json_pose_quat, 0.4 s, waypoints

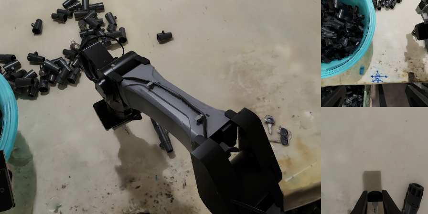R 462 21 59, 22 8 -97, 27 -96 -1, 22. L 283 233 310, 48 1 -88, -1 -100 -2, 92. Camera 107 23 700, 48 -14 -86, -28 -96 0
{"right": {"position": [0.462, 0.021, 0.059], "rotation": [0.023, -0.984, -0.132, -0.117], "gripper": 0.022}, "left": {"position": [0.283, 0.233, 0.310], "rotation": [0.006, -0.969, 0.009, -0.248], "gripper": 0.092}}

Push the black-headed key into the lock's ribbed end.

{"right": {"position": [0.524, -0.027, 0.054], "rotation": [0.014, -0.988, -0.080, -0.132], "gripper": 0.015}}
